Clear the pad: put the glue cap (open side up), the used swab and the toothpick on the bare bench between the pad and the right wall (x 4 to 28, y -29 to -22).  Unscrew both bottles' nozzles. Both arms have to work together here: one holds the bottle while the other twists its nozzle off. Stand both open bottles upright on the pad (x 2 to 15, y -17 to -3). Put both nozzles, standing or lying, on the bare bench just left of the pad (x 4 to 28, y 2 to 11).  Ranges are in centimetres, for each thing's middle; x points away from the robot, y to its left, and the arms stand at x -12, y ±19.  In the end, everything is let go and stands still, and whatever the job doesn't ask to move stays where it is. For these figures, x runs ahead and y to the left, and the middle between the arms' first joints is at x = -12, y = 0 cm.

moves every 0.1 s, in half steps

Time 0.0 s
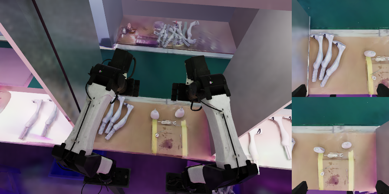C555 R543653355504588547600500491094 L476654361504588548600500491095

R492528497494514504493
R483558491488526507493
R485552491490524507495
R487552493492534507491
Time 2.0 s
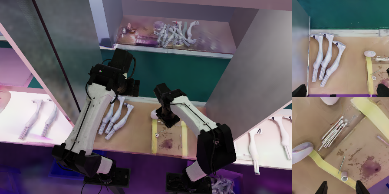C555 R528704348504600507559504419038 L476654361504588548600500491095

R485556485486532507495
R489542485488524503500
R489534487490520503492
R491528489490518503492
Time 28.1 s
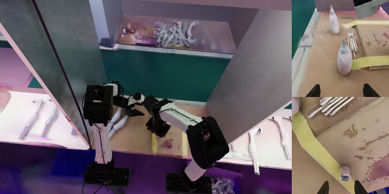C555 R517718340500600496582498443036 L501713373590543491489503401058

L507488489489500491500
L505492492492500495500
L504496494496500496500
hold
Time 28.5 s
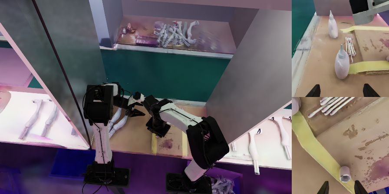C555 R517718340500600496582498443036 L502712372592539490489500401058

hold
hold
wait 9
R502514496
R505526492
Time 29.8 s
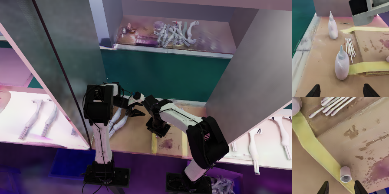C555 R517718340500600497582498443036 L502712371592538489489500401058

R505532490
R503528492
R500518500
R500516500
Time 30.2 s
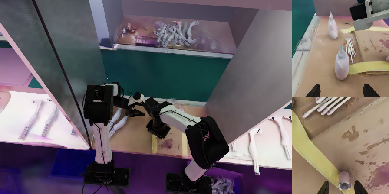C555 R517721339499600498582499443036 L502712371592539490489500401058

R504518496
R506518494
R505516492
R504514494
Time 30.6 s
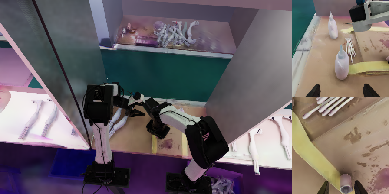C555 R517722340499600498582500443036 L502712371592539490489500401058

R505512492
R505512492
R505510492496500498472
R504510494496500498472
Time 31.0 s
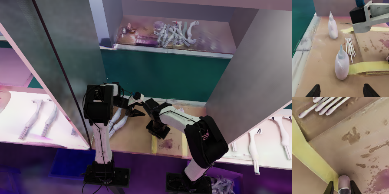C555 R517723339500600497582499443019 L502712371592539490489500401058

R502506496498500498486
R502504498498500498495
R502504498498500498495
R502504498498500498495
R502484498498500498504
R502462498
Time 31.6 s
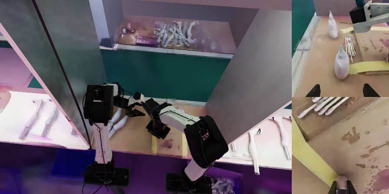C555 R517723339500600497582499443015 L502712371592539490489500401058

R502442498
R498424502
R500436502
R502454498
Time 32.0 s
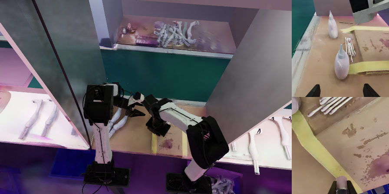C555 R517716339501600495582496443015 L502712371592539490489500401058

R504468494
R502474498
R498474502
R498474504506500504500
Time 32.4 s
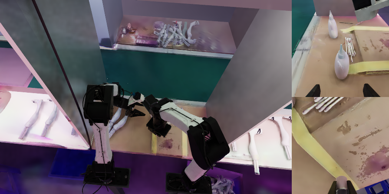C555 R518715338502600494582495443015 L502712371592539490489500401058

R496476506506500504500
R496484504
R498494502
hold
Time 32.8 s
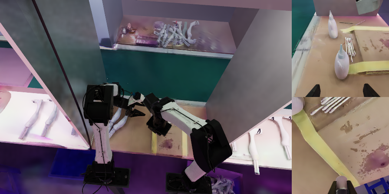C555 R517713339500600497582498443015 L502712371592539490489500401058

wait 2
R530502494500496500500
R559504488500494500500
R559504486500494500500
R569508483498492500500
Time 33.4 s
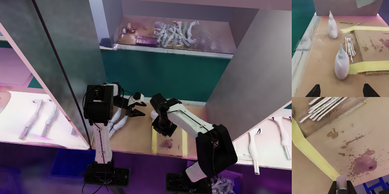C555 R524712338500600498582499443015 L502712371592539490489500401058

R573512481498488498500
R581514476496486498500
R585512476498486498500
R585510476498482500500
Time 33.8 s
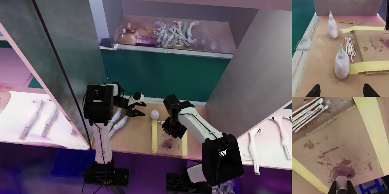C555 R536712336500600498583499445015 L502712371592539490489500401058

R582512472496482498500
R582514472496480498500 L518502497500506500500
R582514472496478500500 L538504493500512500500
R580514472496480500500 L550506494500516500500
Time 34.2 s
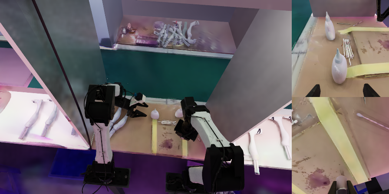C555 R550713333500600498585499447015 L505713370591539485484499401058

R580514472496478500500 L548518499500510500500
R576516473496476500500 L538524505
R572518473496478500500 L531530508
R555532478496480500500 L530534506
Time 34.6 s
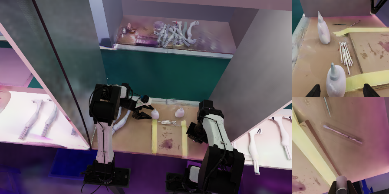C555 R564714330501600498587498451015 L512716368590539481480499402058

R535540485498482502500 L531534508
R523546490500484502500 L529530508
R516540497500488502500 L523524510
R510538501500492502500 L513514513
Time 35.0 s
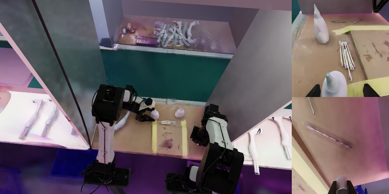C555 R567718328501600497590498457015 L516720367590540482481499402058

R504534504500494502500 L507508514
R502536502 L503504512
R502534500 L501504508
R502534500 L500504504
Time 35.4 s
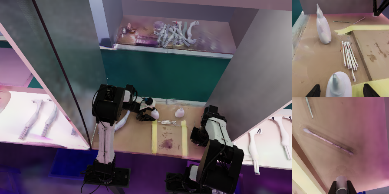C555 R568721328501600497591498458015 L517721368590540483481500402058

R502534500 L500504504
R500530500 L500502504
R500524498
R500518498
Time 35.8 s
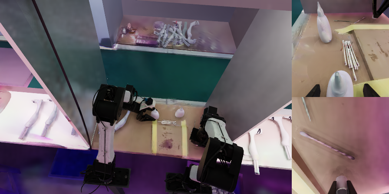C555 R568723328501600497591498459015 L517721369590540483482499402058

R500516496
R500516496
R500516494
R500514496
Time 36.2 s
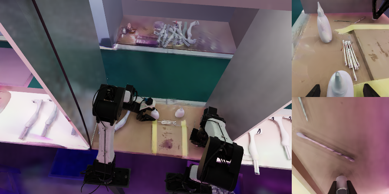C555 R568724328501600497591498458015 L517721369590540483482499402058

R498508498
hold
hold
hold
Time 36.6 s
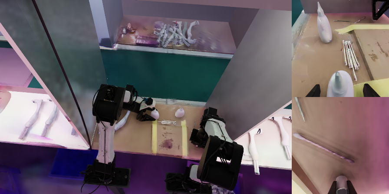C555 R568725328501600497591498458015 L517721369590540483482499402058

hold
hold
R498500498500500502524 L500498500500500500462
R498500498500500502524 L500498500500500500462
R500500500500500500515 L500498500500500500480
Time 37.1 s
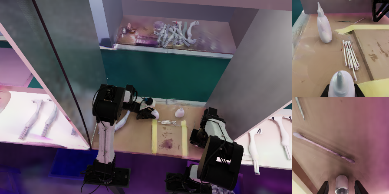C555 R568725328500600497591498458037 L517721369590539483482499402030

L500498500500500500492
L500498500500500500492
L500500500500500500492
R496468500498508504500
R490440501497516508500
R490434503499518508500 L500500500500500500471
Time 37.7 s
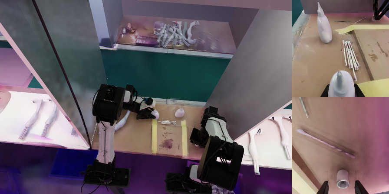C555 R567722328498600496590500456037 L517721369590539483482499402029

R474424504497530512500 L505468492
R455422493491538519500 L509436481500498500490
R441430490490546523500 L519430457500482500490
R431438491490548525500 L530434436502470500490
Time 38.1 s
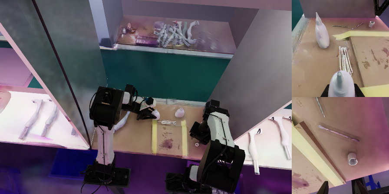C555 R563712329490599495582505443037 L517716363591539485485496401029

R443458488489540521500 L530458448504468500490
R441458490489542521495 L536476473510460499490
R438456496489546521495 L537484487514448501490
R448460500493538517500 L528484498514454501490
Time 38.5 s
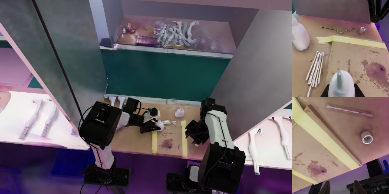C555 R554708328479598492569509428033 L522716347591542495499490401029

R452460499493540519500 L534470500520450497490
R452462497493544521500 L538462505524442494490
R460466499495536516500 L526468504522448494490
R462468501495538518500 L530462500520446493490
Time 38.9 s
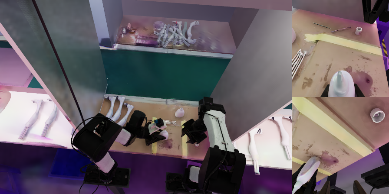C555 R549705328470595494555512417033 L526718338589545509515491401029

R466472502493542521500 L529458508521436490490
R472476502493534517500 L523460506521444490490
R474478502493536519500 L519466507519444489490
R476480500493536519500 L514470523519442487490
